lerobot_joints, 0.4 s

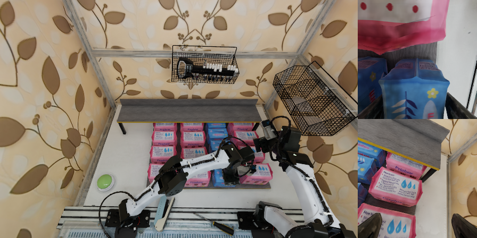R joints -11 58 49 -27 -6 -28, 327 -349 212, 80 -4 -60, 19 -93 32, 93. L joints -68 138 130 -70 5 20, 177 -182 78, 0 -22 -98, -100 -1 0, 77. Camera -123 69 882, 64 1 -77, 1 -100 0
{"right_j1.pos": -10.6, "right_j2.pos": 58.5, "right_j3.pos": 49.1, "right_j4.pos": -27.1, "right_j5.pos": -5.9, "right_j6.pos": -28.1, "right_grip.pos": 100, "left_j1.pos": -68.2, "left_j2.pos": 138.1, "left_j3.pos": 130.0, "left_j4.pos": -69.6, "left_j5.pos": 4.5, "left_j6.pos": 20.3, "left_grip.pos": 83}

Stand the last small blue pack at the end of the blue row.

{"right_j1.pos": -10.6, "right_j2.pos": 58.5, "right_j3.pos": 49.1, "right_j4.pos": -27.1, "right_j5.pos": -5.9, "right_j6.pos": -28.1, "right_grip.pos": 100, "left_j1.pos": -67.4, "left_j2.pos": 136.6, "left_j3.pos": 141.4, "left_j4.pos": -80.7, "left_j5.pos": 4.6, "left_j6.pos": 20.1, "left_grip.pos": 100}
